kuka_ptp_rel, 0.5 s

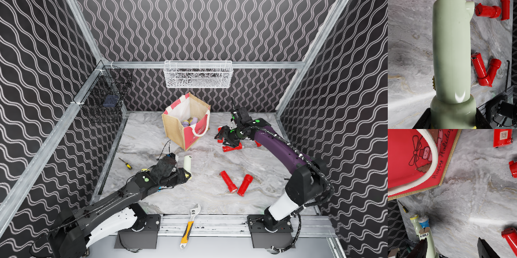R joints 24 94 84 -50 -20 47, 348 -87 208, 28 50 -82, -22 -80 -56, 56. L joints -44 53 31 -23 11 -56, 182 90 136, 37 -61 -70, 0 -76 66, 44. Camera -130 48 891, 63 0 -78, 1 -100 0

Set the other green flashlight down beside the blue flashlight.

R: PTP_REL {A1 -0.14, A2 0.14, A3 0.16, A4 -0.10, A5 -0.03, A6 -0.27}
L: PTP_REL {A1 -5.76, A2 3.71, A3 0.57, A4 -10.71, A5 -14.37, A6 2.05}
L: GRIP(0.0)
